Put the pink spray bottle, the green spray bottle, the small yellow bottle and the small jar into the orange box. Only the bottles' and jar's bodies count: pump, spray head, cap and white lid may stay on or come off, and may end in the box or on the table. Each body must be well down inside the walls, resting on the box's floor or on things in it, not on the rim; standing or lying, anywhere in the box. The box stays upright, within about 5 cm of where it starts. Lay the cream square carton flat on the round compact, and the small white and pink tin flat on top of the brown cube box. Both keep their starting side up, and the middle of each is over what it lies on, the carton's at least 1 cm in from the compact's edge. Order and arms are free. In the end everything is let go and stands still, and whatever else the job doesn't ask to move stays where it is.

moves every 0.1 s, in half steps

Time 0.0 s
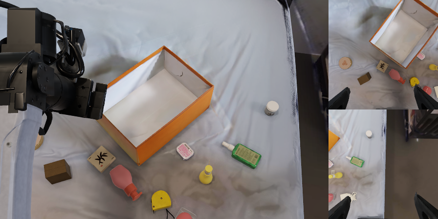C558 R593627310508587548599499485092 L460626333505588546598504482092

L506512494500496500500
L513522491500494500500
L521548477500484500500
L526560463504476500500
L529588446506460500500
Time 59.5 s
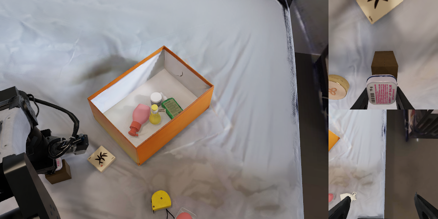C558 R593627310508587548599499486092 L429688320498600501527501404036

L500510500
L500512500
L500510498
L500506498498498500531
L500504498498498500531
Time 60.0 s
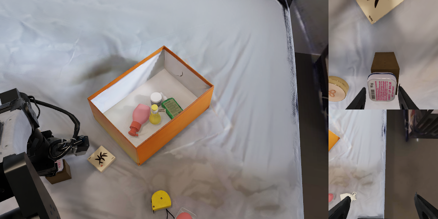C558 R593627310508587548599499486092 L429689320498600501527502404055

L500504500498498500521
hold
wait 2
L500480506502500500500
L499454514504500502500
L497422518508488504500
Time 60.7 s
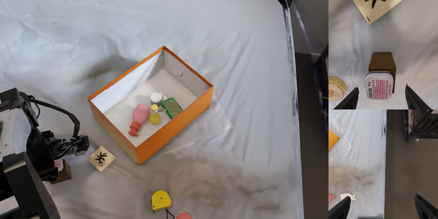C558 R593627310508587548599499486092 L430687320499600499528499404066

L495400524514478507500
L503390514518452509500
L512384507522432509500
L524394499522418509500
L530408496522414507500
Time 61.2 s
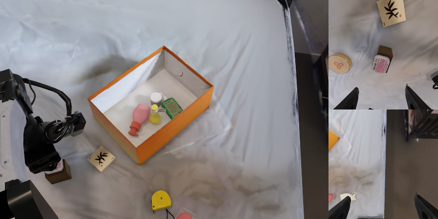C558 R593627310508587548599499486092 L433670320496600504557506418066

L534432494520418505500
L534446494518424505500
L534466496516432503510
L534480494512436503510
L534502494510432501505
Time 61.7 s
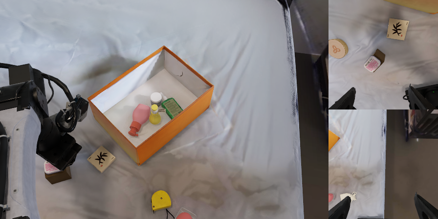C558 R593627310508587548599499486092 L442664320493599510585511448075

L536520496510428501500
L534536506514416499500
L534546510516406497500
L527554514516396495500
L523558513516392495500
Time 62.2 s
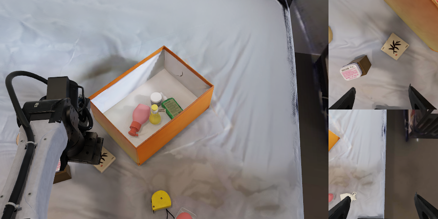C558 R593627310508587548599499486092 L451675323492599514599509495075

L517564517516392493500
L513572519516392493500
L507574516512400493500
L505570514510408493500
L499554512508430496500
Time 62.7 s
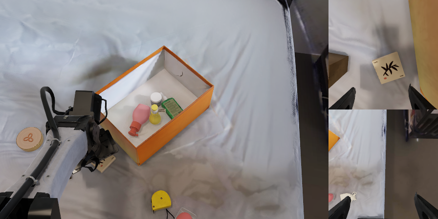C558 R593627310508587548599499486092 L455690329489598519586500552075

L497544510506448498500
L492528508504468502500
L488520505502482506500
L488510503500490506500
L488504501500494508500
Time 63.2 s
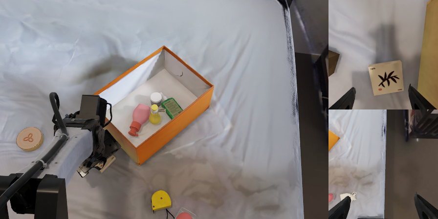C558 R593627310508587548599499486092 L455696330489598518576497565075

L488500499500496508500
L488498501502498508500
L490498501502498508500
L490498501502498508500
L490498499500500508500
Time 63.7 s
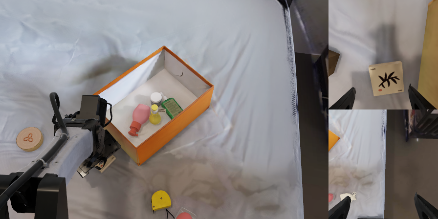C558 R593627310508587548599499486092 L455696330488598518575497566075

L490498499500500508500
L490498499500500508500
L490498499500500508500
L490498499500500508500
L490498499500500508500
L492498500500500506500
L494498500
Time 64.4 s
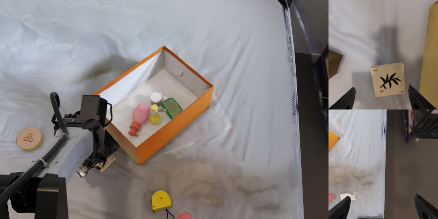C558 R593627310508587548599499486092 L454696330486597518575498566075

hold
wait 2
L502504502
L504510504
L506510506
L508512508
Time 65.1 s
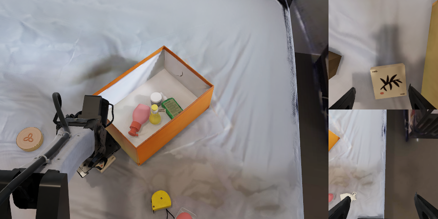C558 R593627310508587548599499486092 L454697330485597517575500566075

L510512509504500500500
L508512506
L506514502
L506518502
L506516502
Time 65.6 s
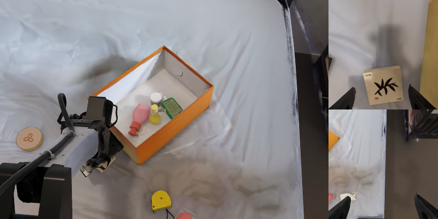C558 R593627310508587548599499486092 L456700332485597519576499565075

L504516500
L500516500
L500514500
L500512494498500500500
L499512490
